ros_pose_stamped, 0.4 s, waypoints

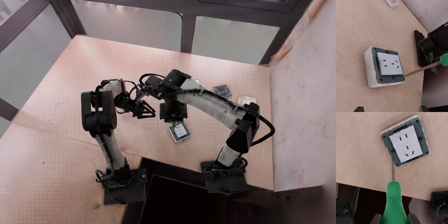R 175 -17 206, -2 -2 -100, -8 -100 2, 25. L 264 72 127, -28 -89 -36, -75 -3 66, 50. Camera -142 23 865, 48 -3 -88, -10 -99 -2
right_pose: {position: {x: 0.1749, y: -0.0174, z: 0.2062}, orientation: {x: 0.999, y: -0.040, z: -0.009, w: 0.011}}
right_gripper: {position: 0.0254}
left_pose: {position: {x: 0.2641, y: 0.0722, z: 0.1275}, orientation: {x: 0.705, y: -0.426, z: 0.136, w: 0.550}}
left_gripper: {position: 0.0497}

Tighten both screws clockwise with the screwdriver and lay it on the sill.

right_pose: {position: {x: 0.1753, y: -0.0138, z: 0.2077}, orientation: {x: 0.993, y: -0.119, z: 0.001, w: -0.002}}
right_gripper: {position: 0.0000}
left_pose: {position: {x: 0.2640, y: 0.0725, z: 0.1275}, orientation: {x: 0.705, y: -0.428, z: 0.135, w: 0.549}}
left_gripper: {position: 0.0496}
